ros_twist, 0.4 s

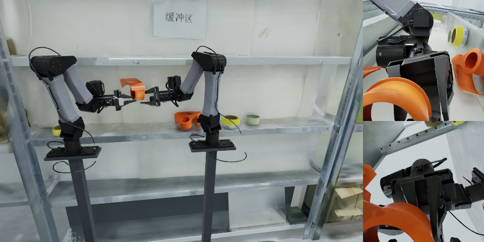R 210 16 196, -8 100 -5, -32 -7 -94, 45. L 187 58 197, 4 -100 3, -14 -3 -99, 14. Camera -841 -55 435, 94 -12 -33, -13 -99 0

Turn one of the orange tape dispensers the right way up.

right_twist: {linear: {x: 0.003, y: -0.032, z: 0.001}, angular: {x: 0.00, y: 0.00, z: 0.00}}
right_gripper: {position: 0.046}
left_twist: {linear: {x: 0.000, y: -0.002, z: 0.002}, angular: {x: 0.00, y: -0.01, z: 0.00}}
left_gripper: {position: 0.001}
